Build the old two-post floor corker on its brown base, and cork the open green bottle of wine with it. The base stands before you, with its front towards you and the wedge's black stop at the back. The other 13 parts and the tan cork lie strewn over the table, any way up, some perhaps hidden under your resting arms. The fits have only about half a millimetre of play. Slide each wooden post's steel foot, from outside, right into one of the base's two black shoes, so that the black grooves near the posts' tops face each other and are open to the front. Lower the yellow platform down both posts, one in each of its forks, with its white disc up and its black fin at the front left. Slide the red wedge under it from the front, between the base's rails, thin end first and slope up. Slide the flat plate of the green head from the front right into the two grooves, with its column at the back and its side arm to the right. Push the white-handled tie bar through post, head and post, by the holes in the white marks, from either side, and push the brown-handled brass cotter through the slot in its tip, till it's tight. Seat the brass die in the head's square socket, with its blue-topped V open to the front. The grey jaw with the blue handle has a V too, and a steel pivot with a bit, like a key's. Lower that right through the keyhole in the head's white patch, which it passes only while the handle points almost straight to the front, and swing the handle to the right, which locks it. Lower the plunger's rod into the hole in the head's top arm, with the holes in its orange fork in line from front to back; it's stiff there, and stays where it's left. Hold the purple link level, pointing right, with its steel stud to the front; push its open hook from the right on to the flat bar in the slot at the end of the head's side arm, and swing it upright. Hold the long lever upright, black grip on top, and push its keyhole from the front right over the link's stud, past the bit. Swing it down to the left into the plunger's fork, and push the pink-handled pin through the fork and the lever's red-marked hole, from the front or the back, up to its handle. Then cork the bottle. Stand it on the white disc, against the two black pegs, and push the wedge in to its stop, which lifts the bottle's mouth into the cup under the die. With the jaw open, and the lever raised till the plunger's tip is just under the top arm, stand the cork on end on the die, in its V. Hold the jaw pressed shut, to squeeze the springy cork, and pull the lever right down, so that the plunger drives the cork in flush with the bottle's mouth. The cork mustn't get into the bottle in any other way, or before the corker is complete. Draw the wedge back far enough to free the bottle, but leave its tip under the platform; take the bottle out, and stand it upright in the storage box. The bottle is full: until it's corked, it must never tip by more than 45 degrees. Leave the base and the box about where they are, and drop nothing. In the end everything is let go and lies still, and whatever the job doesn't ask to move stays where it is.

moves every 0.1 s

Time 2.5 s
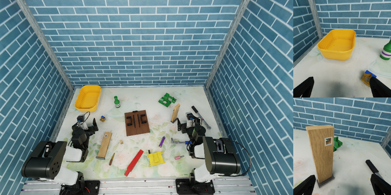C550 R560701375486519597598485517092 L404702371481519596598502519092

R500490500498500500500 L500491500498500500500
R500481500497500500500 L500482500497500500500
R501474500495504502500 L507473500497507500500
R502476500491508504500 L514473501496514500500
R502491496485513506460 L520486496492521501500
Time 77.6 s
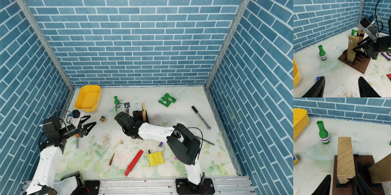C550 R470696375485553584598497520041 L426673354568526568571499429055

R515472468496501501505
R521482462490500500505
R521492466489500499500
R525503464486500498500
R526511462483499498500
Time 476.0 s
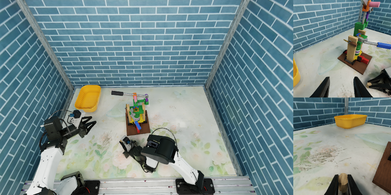C550 R457723343426516565566499575016 L427673354568526569572499430040

R500499500500500501495
R500499501500500501495
R500499500500500501509
hold
hold
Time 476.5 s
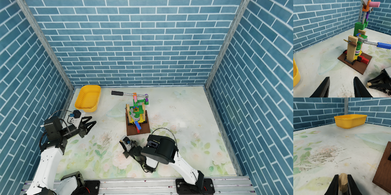C550 R457723343426516565566499575016 L427673354568526569572499430040

hold
R500493500500500500500
R500487500
R501478500499501497500
R502474499499501495500
R506469496498501493500
R511468494497502490500
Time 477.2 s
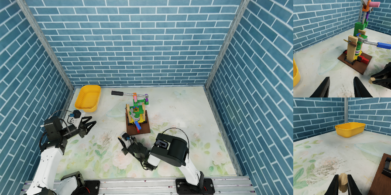C550 R457708344425514565566500575016 L427673354568526569572499430040

R516466492496502489500
R518465492496502489500
R520467494497501490500
R522471496497500490500
R526474503497498492500
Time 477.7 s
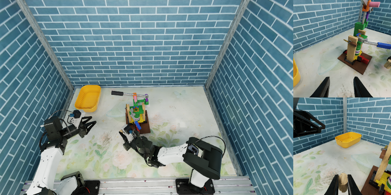C550 R463683341426513566566500575016 L427673354568526569572499430040

R529473508498497494500
R534477519499496496500
R535482522500495497500
R531492525501495497500
R526499524501495497500
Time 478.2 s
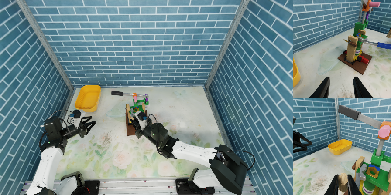C550 R479668353427508568568501573016 L427673354568526569572499430040

R520504521501495497500
R523510518502496497500
R527512516502497498500
R529513514503498499500
R516511517503499500500
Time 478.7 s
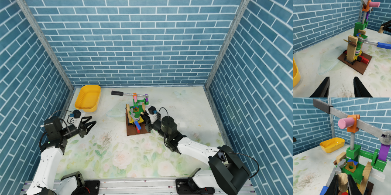C550 R492672363428509569569501572016 L427673354568526569572499430040

R502509518503499500500
R493511519
R492511518
R492502516503499500500
R491497514504500500500
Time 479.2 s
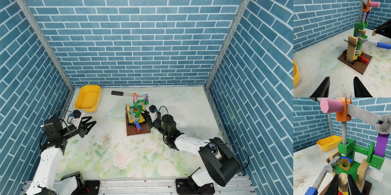C550 R492678368428510569569501572016 L427673354568526569572499430040

R490498511503499500500
R490501510
R491503510
R490503510
R491503510
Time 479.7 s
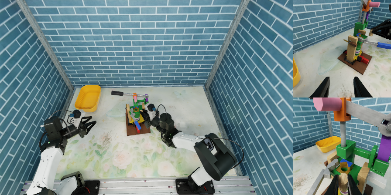C550 R490679371428510569569501572016 L427673354568526569572499430040

R492502509
R494500506
R495499505
R495499504
R495499504
